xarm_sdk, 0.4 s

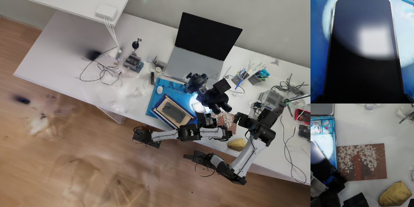R 281 -278 300, 47 0 -88, -1 -100 -1, 95. L 272 -122 25, 59 43 -69, 60 -80 0, 85. Camera -64 145 1220, 27 10 -96, 34 -94 0
right.set_servo_cartesian([280.9, -278.2, 300.5, -179.4, -28.0, -0.6])
right.set_gripper_position(850)
left.set_servo_cartesian([271.7, -122.3, 24.7, 179.7, -46.7, 37.0])
left.set_gripper_position(762)

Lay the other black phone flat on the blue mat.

right.set_servo_cartesian([280.9, -278.1, 300.5, -179.4, -28.0, -0.6])
left.set_servo_cartesian([270.1, -123.1, 29.6, 179.8, -46.9, 36.2])
left.set_gripper_position(399)
